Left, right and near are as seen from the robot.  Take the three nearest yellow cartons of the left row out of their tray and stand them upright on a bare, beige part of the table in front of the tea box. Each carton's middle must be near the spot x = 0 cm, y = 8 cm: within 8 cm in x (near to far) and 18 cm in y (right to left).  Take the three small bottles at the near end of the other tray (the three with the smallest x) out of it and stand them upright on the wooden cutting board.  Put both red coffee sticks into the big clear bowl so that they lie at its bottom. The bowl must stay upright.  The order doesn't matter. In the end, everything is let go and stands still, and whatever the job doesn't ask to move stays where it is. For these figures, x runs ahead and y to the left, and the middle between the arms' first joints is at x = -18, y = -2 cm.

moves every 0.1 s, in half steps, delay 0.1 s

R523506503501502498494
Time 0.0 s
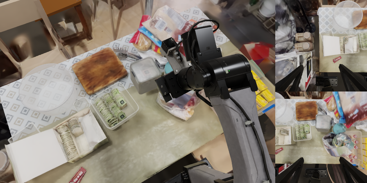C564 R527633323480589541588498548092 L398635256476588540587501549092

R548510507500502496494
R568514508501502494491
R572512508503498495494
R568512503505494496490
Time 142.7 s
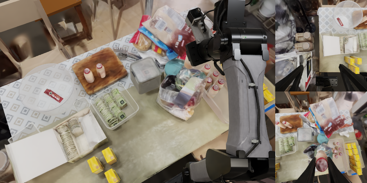C564 R543630349486583554593492537030 L398635256476588540587501549092

R442476547521512502490
R441482551519510503490
R435494557516510504490
R436500564516510504490
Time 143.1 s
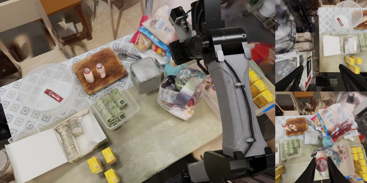C564 R532630350484582555592493539030 L398635256476588540587501549092

R431500566518510505490
R450488558521510504490
R449488560521512504490
R446492562520512506490
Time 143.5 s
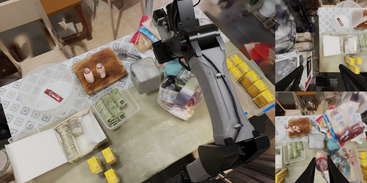C564 R520635355483583553592494540030 L398635256476588540587501549092

R431500568520510506490
R443490563521508506490
R442486565523510507490
R439480567525510508490
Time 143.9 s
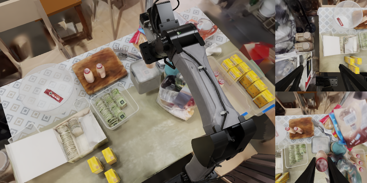C564 R512642358482585550591495541030 L398635256476588540587501549092

R425486572524508510490
R439484567522508509490
R440486566522508509490
R436484568522510509490
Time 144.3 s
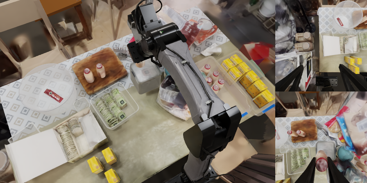C564 R501648362481585548591496542030 L398635256476588540587501549092

R422486570522508509490
R438482560522508509490
R439488559521508508490
R440490561520510510490
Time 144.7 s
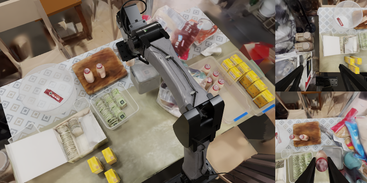C564 R492652366480585548590497543030 L398635256476588540587501549092

R431490566521508511490
R428510562520508510490
R432520559518508509490
R430524563518508509490
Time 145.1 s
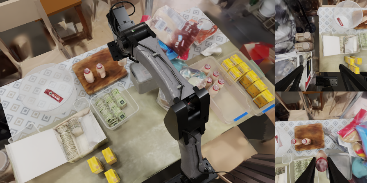C564 R482659370479586547590499543030 L398635256476588540587501549092

R445504559522508509490
R454512555522508509490
R462520552522508509490
R462538552522510509490
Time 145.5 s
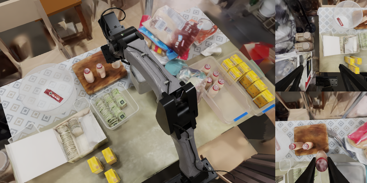C564 R476665374477585547590500544030 L398635256476588540587501549092

R465560547517510506490
R467560544515508505490
R469544543517508506490
R474526543521508508490
